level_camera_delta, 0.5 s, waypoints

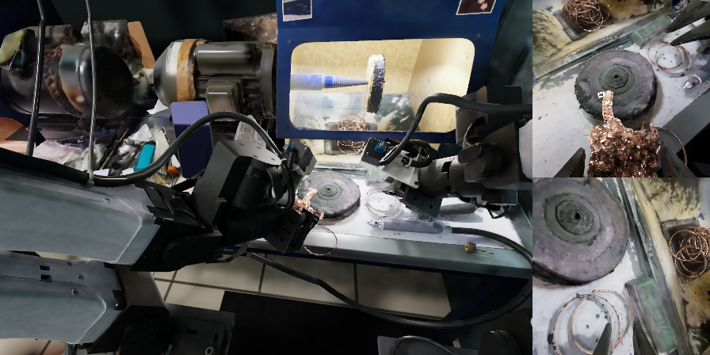R 194 389 353, -34 72 60, 44 -44 78, 15. L 21 374 296, 57 61 56, 71 -2 -70, 60. Camera 430, -6 70 71, 100 9 0

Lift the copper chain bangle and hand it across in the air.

R500500500500502500499 L523498540508456498495
